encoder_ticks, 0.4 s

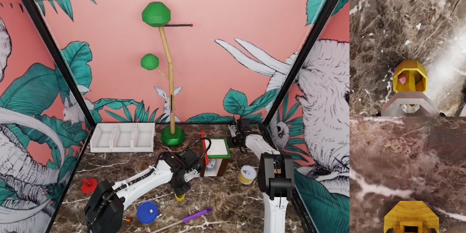R joints -2 132 104 -31 -4 -8, 565 -307 37, 50 6 -87, 13 -99 1, 29. L joints -47 113 94 -64 0 11, 272 4 102, 8 -10 -99, -85 -53 -1, 45. Camera -48 15 882, 70 1 -71, 0 -100 -1
2031,3555,3228,1697,2000,1955,29,1509,3330,3115,1325,2051,2170,45

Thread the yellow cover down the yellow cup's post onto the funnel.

2031,3555,3228,1697,2000,1955,0,1511,3323,3119,1320,2056,2172,0
